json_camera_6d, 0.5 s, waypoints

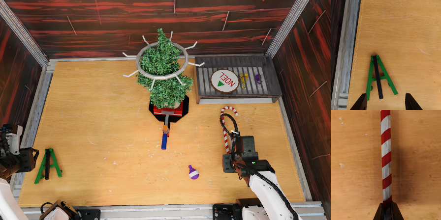R 258 202 886, -2 11 99, 100 -1 2, 10. L -452 143 740, -4 -13 99, 100 -9 3, 42. Camera 924, -2 -46 -89
{"right": {"position": [0.258, 0.202, 0.886], "rotation": [-0.011, -0.994, 0.112, 1.000, -0.009, 0.018], "gripper": 0.010}, "left": {"position": [-0.452, 0.143, 0.740], "rotation": [-0.083, -0.987, -0.134, 0.996, -0.088, 0.032], "gripper": 0.042}}

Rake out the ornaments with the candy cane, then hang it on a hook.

{"right": {"position": [0.260, 0.193, 0.888], "rotation": [-0.013, -0.997, 0.081, 1.000, -0.013, 0.002], "gripper": 0.000}, "left": {"position": [-0.452, 0.143, 0.740], "rotation": [-0.083, -0.987, -0.134, 0.996, -0.088, 0.033], "gripper": 0.041}}
